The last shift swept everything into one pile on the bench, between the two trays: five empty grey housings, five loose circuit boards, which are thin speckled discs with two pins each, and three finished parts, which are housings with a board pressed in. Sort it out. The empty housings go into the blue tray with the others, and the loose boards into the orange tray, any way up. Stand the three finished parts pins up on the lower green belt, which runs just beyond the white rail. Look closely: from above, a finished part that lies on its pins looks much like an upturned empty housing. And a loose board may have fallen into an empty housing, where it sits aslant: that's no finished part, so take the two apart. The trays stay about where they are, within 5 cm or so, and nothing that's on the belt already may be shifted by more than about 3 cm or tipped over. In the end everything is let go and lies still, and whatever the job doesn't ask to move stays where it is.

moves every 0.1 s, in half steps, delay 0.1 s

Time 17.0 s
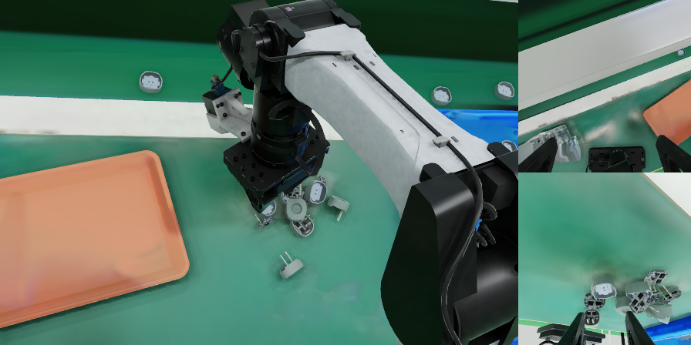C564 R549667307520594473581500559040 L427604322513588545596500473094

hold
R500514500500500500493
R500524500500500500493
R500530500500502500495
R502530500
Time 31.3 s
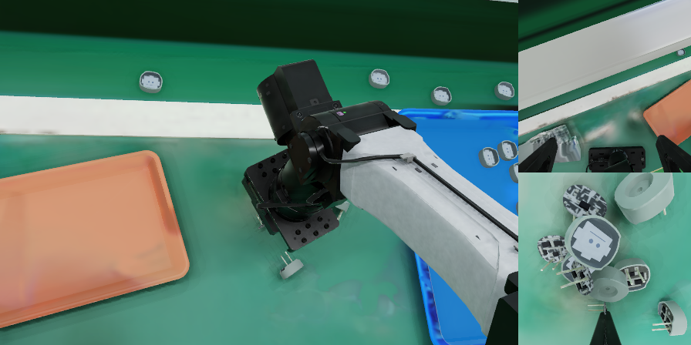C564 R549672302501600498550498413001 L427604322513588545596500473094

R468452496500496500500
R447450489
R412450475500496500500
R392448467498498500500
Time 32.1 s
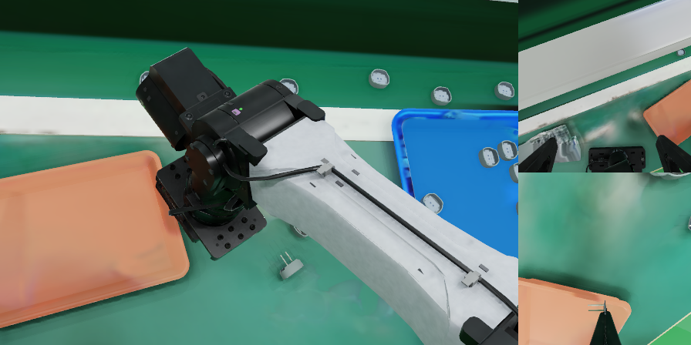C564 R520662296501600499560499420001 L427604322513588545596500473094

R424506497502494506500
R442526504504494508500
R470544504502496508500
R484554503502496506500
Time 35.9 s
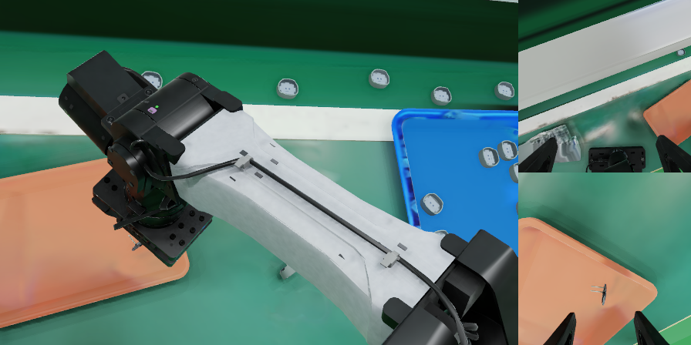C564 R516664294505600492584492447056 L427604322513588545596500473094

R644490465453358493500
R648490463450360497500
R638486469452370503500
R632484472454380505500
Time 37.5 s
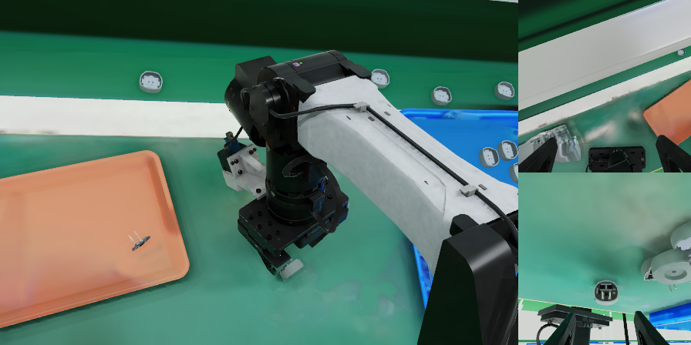C564 R554666290526590465581500559056 L427604322513588545596500473094

R509504489
R506502496
hold
hold
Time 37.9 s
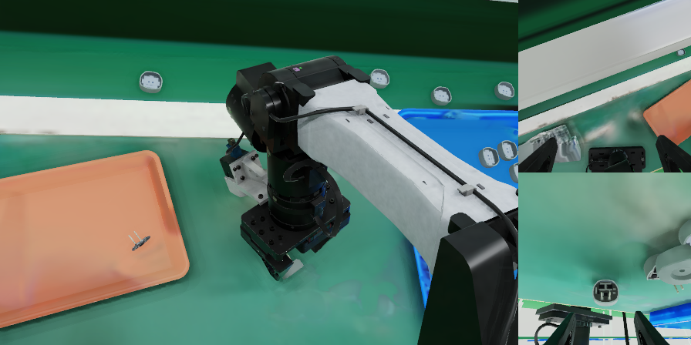C564 R555667288527589464581499559056 L427604322513588545596500473094

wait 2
R502510498500498502492
R504518498502498502492
R504524498502496504495
R500518502504496504500
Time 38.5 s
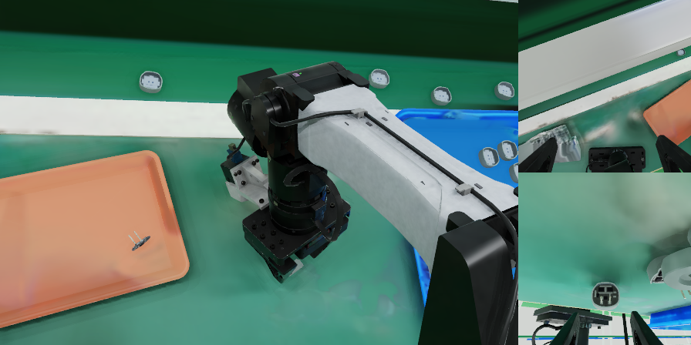C564 R556669287527589463581500559049 L427604322513588545596500473094

R498516506506498504500
R497514508506498502500
R498516506
R498518506
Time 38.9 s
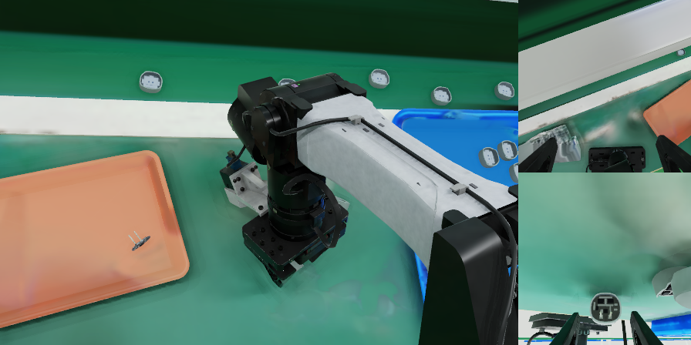C564 R557672287527589464580500560049 L427604322513588545596500473094

R498516504
R498510504
R498506504
R498504502
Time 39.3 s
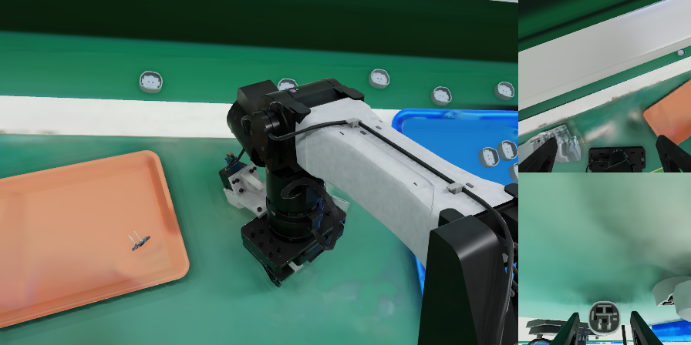C564 R557673287527590465580499560049 L427604322513588545596500473094

R498504500
hold
hold
hold
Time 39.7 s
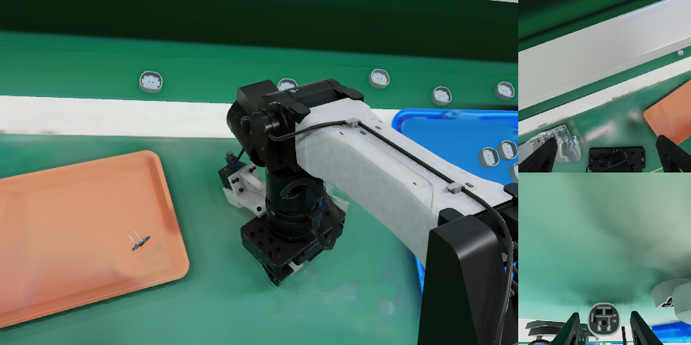C564 R557673288527590466580499560049 L427604322513588545596500473094

hold
hold
hold
R500500500498502500471
R500500500498502500471
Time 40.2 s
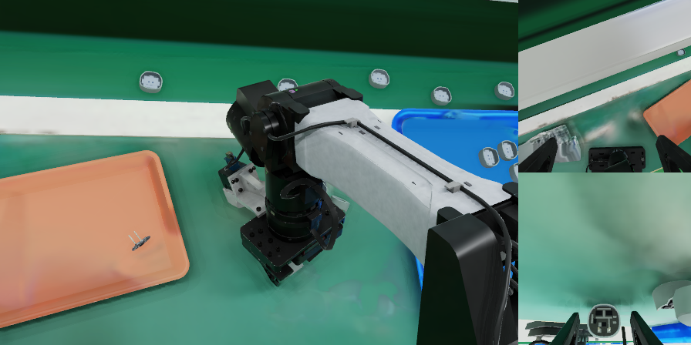C564 R557674288527590465580499560036 L427604322513588545596500473094

R500500500500500502484
R498498500500500502493
R498498500500500502493
R498498500500500502493
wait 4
R498486504
R498474506
R495444510516504503490
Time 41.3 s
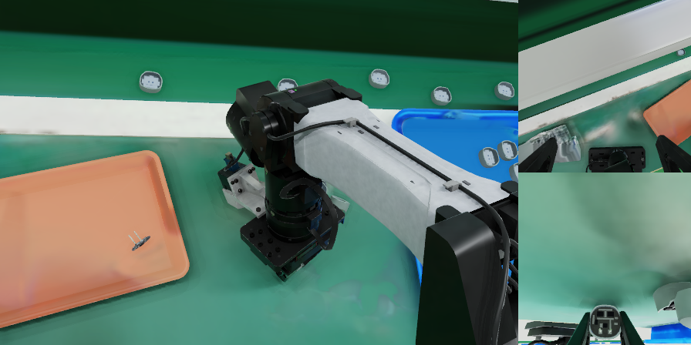C564 R557673288527590465580500561028 L427604322513588545596500473094

R493418512532508506490
R486410539561516510490
R482418563579522515490
R474450600587526519490
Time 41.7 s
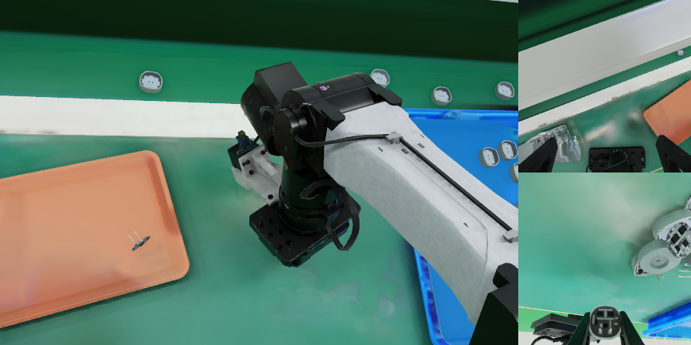C564 R555661292520597486583491555028 L427604322513588545596500473094

R466472632594526522490
R465482640590524524490
R468478636586524525490
R472468628580522527490
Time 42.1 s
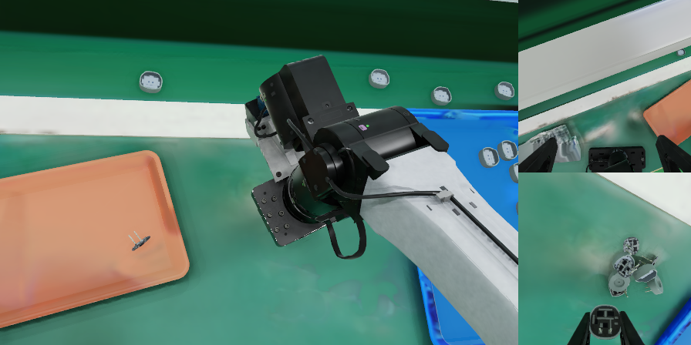C564 R552661305511598519589482542028 L427604322513588545596500473094

R474460622578520527490
R475456616574520527490
R477452612572518528490
R479450610570518530490
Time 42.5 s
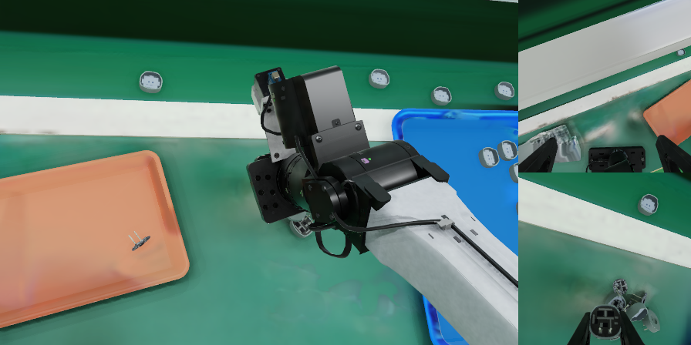C564 R549661316504590543593481531028 L427604322513588545596500473094

R481446605568516530490
R480442601568516530490
R478438600568514530490
R480440595566514530490
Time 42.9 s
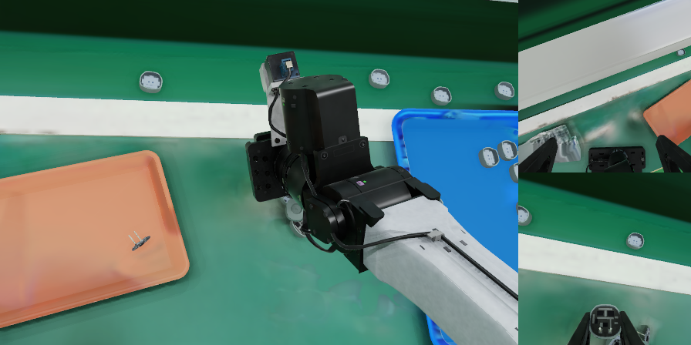C564 R547661326497578562596485523028 L427604322513588545596500473094

R482442593562514530490
R486446589560512530490
R485446585558512530490
R485448579558510530490
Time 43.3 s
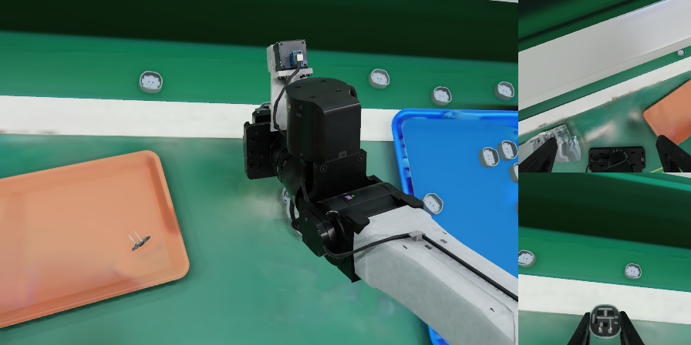C564 R546660335494564576598490516028 L427604322513588545596500473094

R483448575556508531490
R484458569550506527490
R488464565544506525490
R488484561533506522490
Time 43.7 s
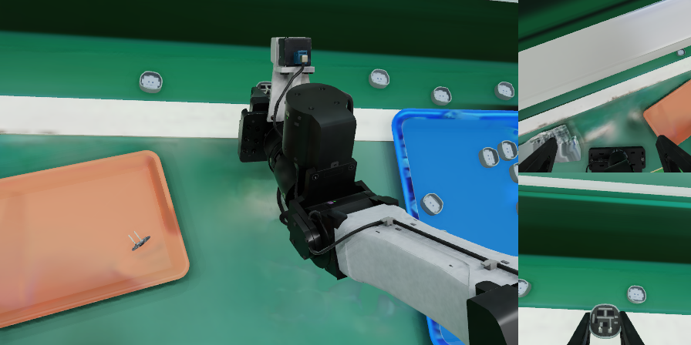C564 R545662343492552585599495512028 L427604322513588545596500473094

R490502557525506518490
R490524557513504511490
R488532563508504507490
R488516563510504507490
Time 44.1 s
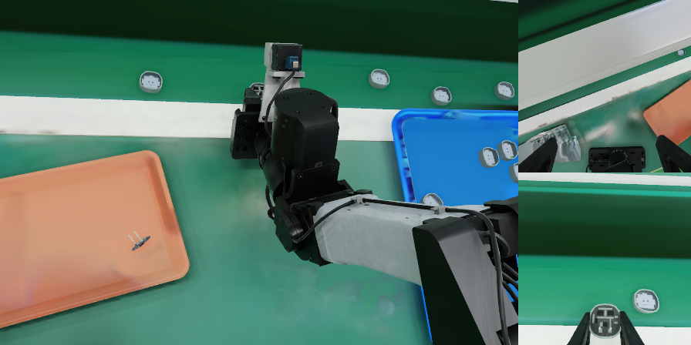C564 R546672346493554584599497510028 L427604322513588545596500473094

R487506555513504509490
R491500541510502507490
R494506530508502505490
R495504522506502506490
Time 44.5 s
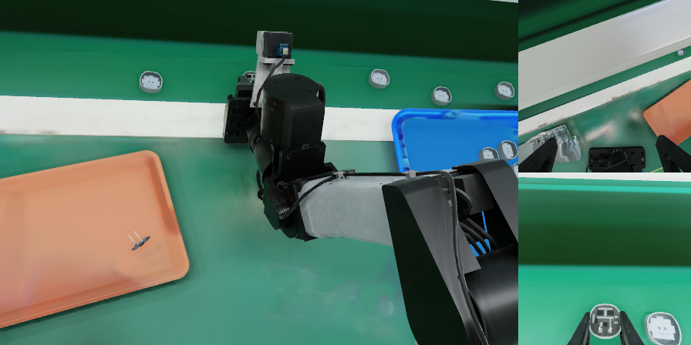C564 R545676353493553585600497509028 L427604322513588545596500473094

R495502514504502506490
R497502508
R497502508
R497502508
R497502508
R496502506
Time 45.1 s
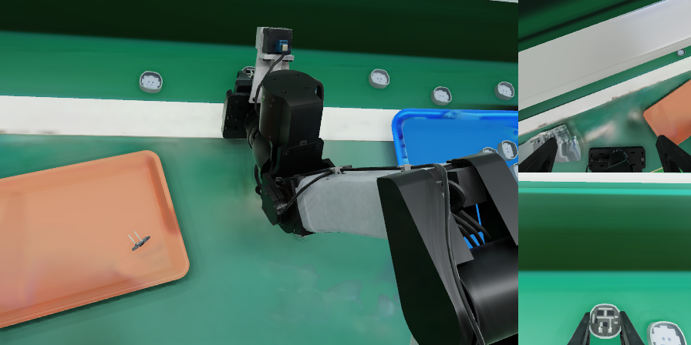C564 R544676354493551585600498509028 L427604322513588545596500473094

R498502504
hold
hold
hold
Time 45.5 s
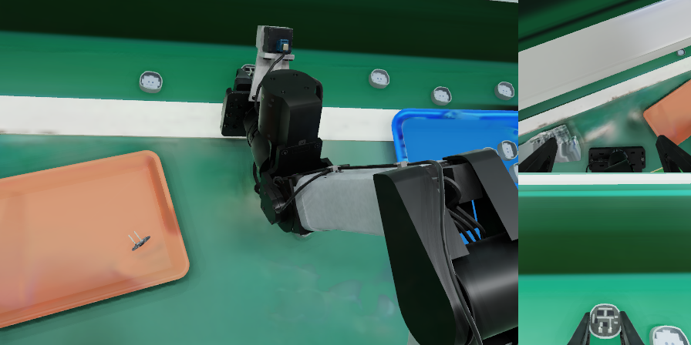C564 R544676355493551586600500508028 L427604322513588545596500473094

hold
R500500498500500500514
R500500498500500500512
R498502498500500498509
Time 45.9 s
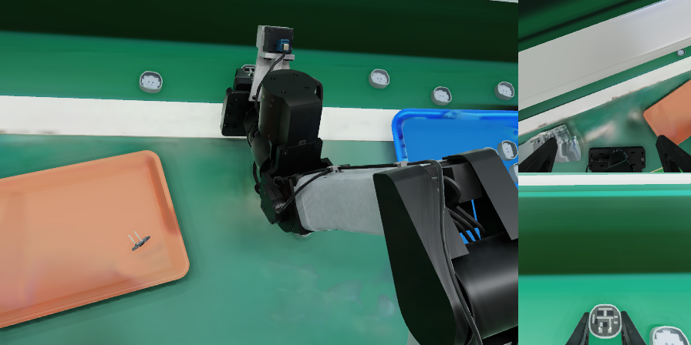C564 R544676355493550586600500508039 L427604322513588545596500473094

hold
hold
hold
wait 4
R500492492500500500512
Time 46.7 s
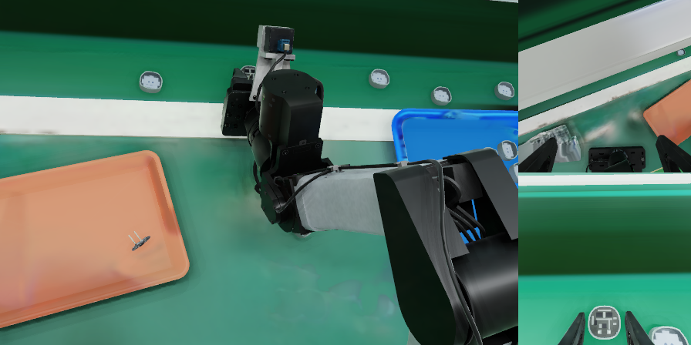C564 R544676355493550586600500508039 L427604322513588545596500473094

R501482484498500500512
R502472474494502506507
R502462464493504510500
R509462445480516527500
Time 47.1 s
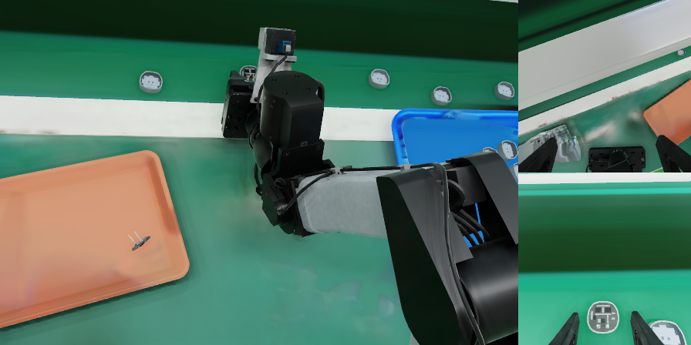C564 R545676352494553584600500507050 L427604322513588545596500473094

R516464433469526542500
R530466404452548563500
R542470377439564576500
R552466367435576576500
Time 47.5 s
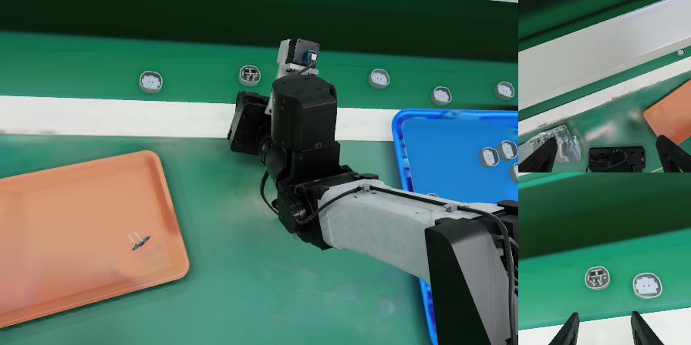C564 R548672340493569573597522489050 L427604322513588545596500473094

R558460366437582574500
R556456366438586566500
R552448370442588562500
R549436389449590555500
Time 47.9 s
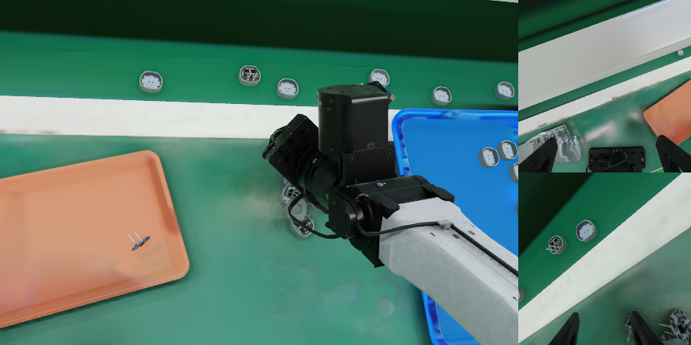C564 R557667321494586550573538443050 L427604322513588545596500473094

R546428405457590549500
R536446438468582540500
R526466462476572534500
R513500487484556525500
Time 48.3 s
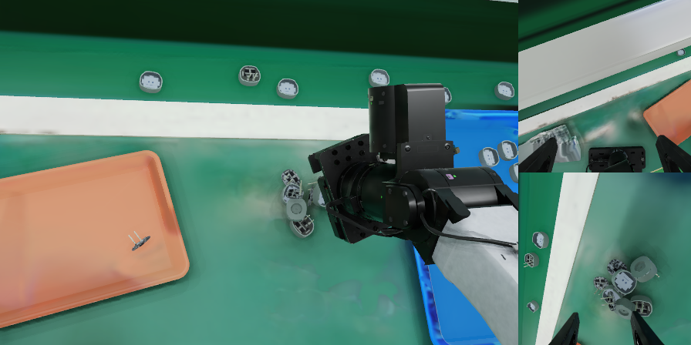C564 R563660310494594535536535413050 L427604322513588545596500473094

R506520508491544519500
R503524510495528510500
R502516508500514506500
R504498508506508504500
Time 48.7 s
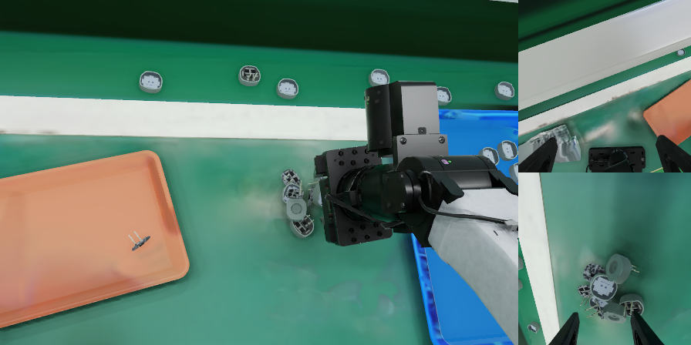C564 R564666309494596527520528406050 L427604322513588545596500473094

R504492508508506503500
R504490508506506502500
R504488508506504502500
R504488506506504502500
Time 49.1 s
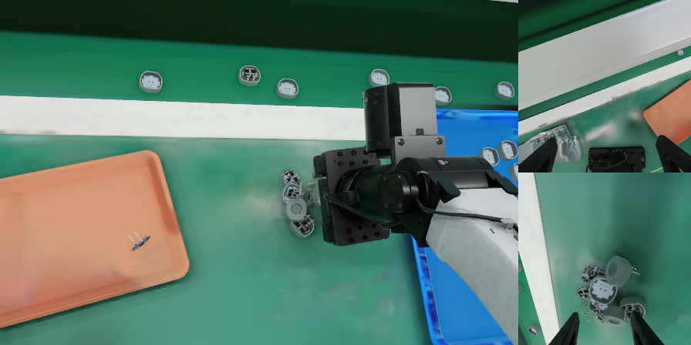C564 R564667309493596527519528406050 L427604322513588545596500473094

R504488506506504502500
R502488506506504502500
R500488506506502502500
R500490504
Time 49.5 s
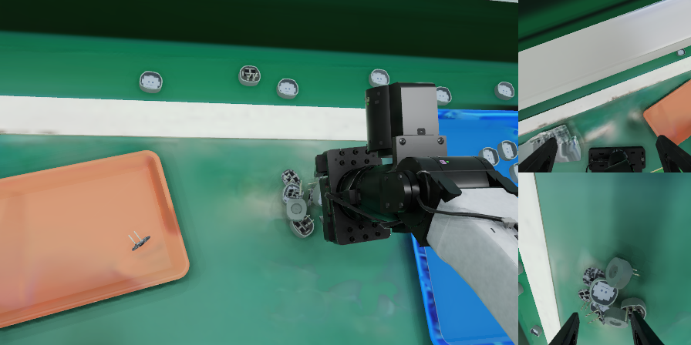C564 R564666310493596528518529406050 L427604322513588545596500473094

R500490502
R500494500
hold
hold
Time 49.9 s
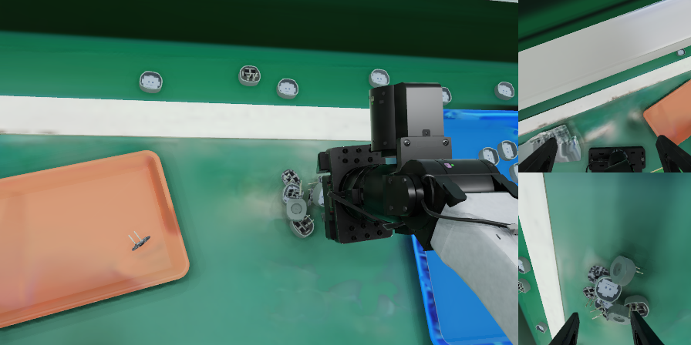C564 R564665310493595530517531407050 L427604322513588545596500473094

hold
R502502500496508500495
R504504502490516501495
R506504504484528501500
R510504505480536499500
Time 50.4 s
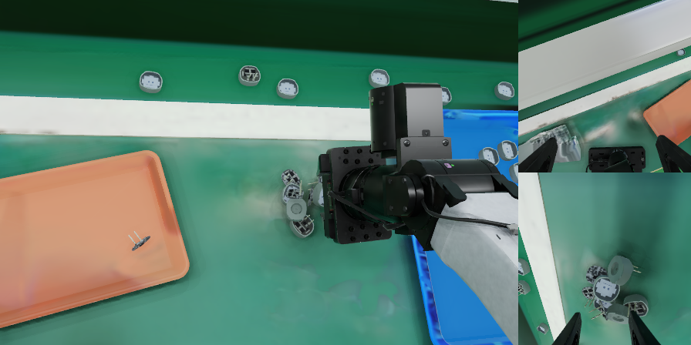C564 R564665310493595529513530405046 L427604322513588545596500473094

R512506507478540497500
R516508503476544494500
R516510499480538493500
R516514497482530493500
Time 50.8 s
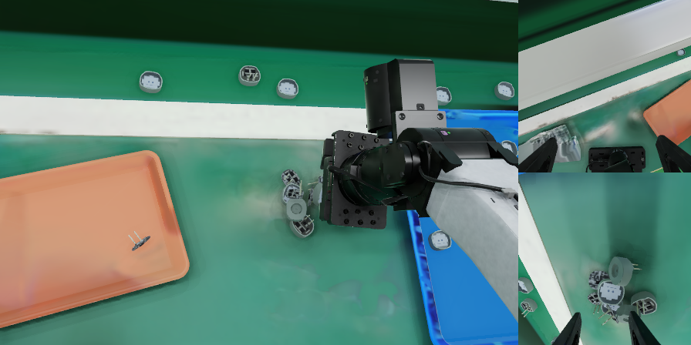C564 R565665313496597522495522403046 L427604322513588545596500473094

R512510493488518493500
R510508495490510493500
R508504500494506492500
R508504500496504492500
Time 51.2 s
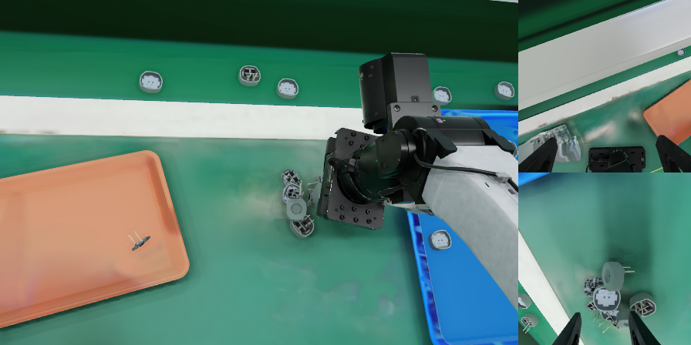C564 R566666312498598518486517403046 L427604322513588545596500473094

R506504502496502492500
R506504502496500492500
R504504502496500494500
hold
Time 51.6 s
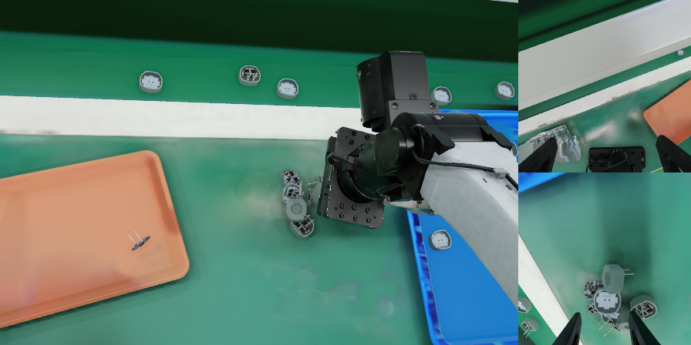C564 R567667312501599517485517402046 L427604322513588545596500473094

R502506498
R500510500
R500514502
R500516502
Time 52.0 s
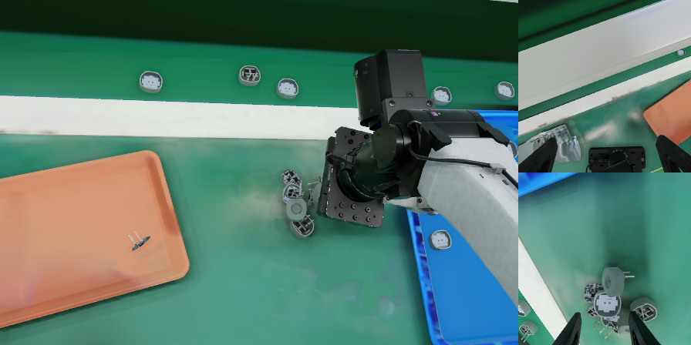C564 R567668312502599515485515402046 L427604322513588545596500473094

R498516504
R500518504
R500520502
R500522500
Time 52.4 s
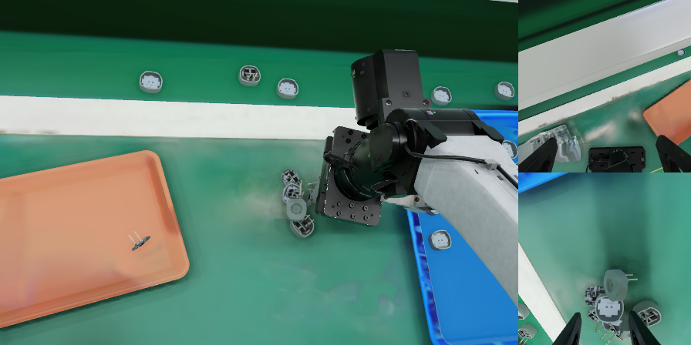C564 R567669313502599516485516402046 L427604322513588545596500473094

R500520496
R500516494
R502514494
R502512494
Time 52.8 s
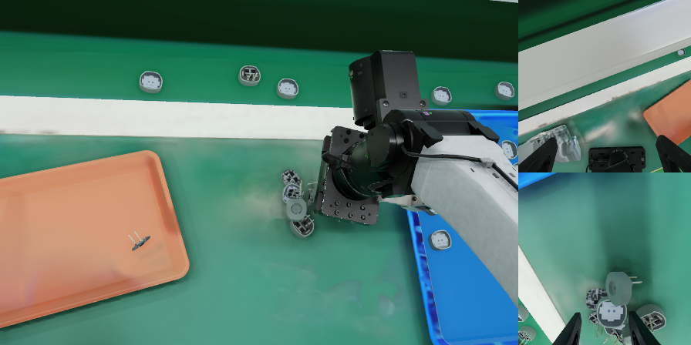C564 R567670313502599516485516402046 L427604322513588545596500473094

R502512494
R501512492
R502510494
R500506496
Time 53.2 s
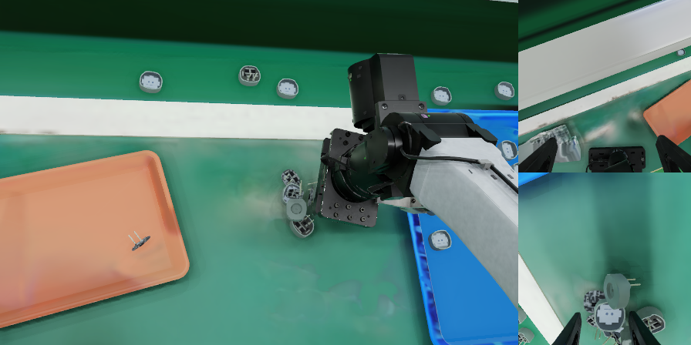C564 R567671313502599516485516402046 L427604322513588545596500473094

hold
hold
hold
hold
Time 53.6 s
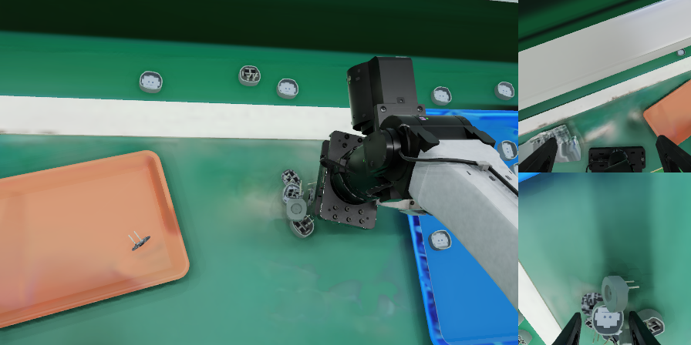C564 R567671313502599516485516402046 L427604322513588545596500473094

R500500500500500502476
R500500500500500502476
R498500500500498500487
R498500500500498500494
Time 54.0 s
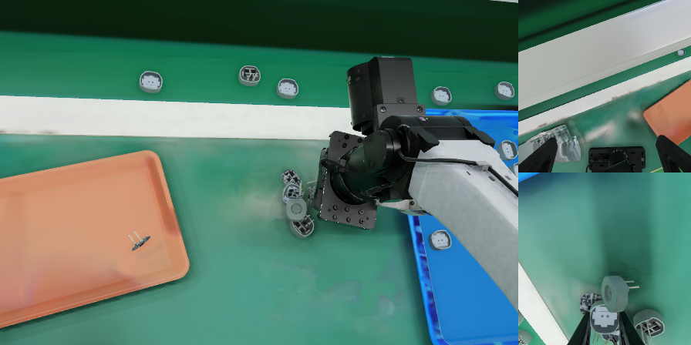C564 R567671313502599516485516402028 L427604322513588545596500473094

R498500500500498500494
R500500500500500500494
R498500500500500502504
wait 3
R498488500
R498476498
R498458496
R498440496
R518434507502496500500
